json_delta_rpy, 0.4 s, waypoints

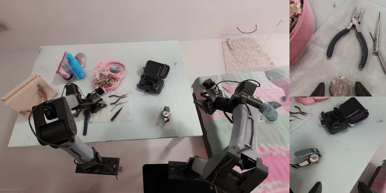R 308 -249 192, 51 56 -65, 74 -68 -1, 54. L 340 266 14, 44 -53 -73, -77 -63 0, 45. Camera -25 -6 827, 46 3 -89, 6 -100 0

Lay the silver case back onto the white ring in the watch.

{"right": {"position": {"x": 0.1, "y": -0.2, "z": 0.0}}, "left": {"position": {"x": -4.7, "y": -1.1, "z": -7.8}, "rotation": {"roll": -0.1, "pitch": 0.3, "yaw": 0.1}, "grip": 0.37}}
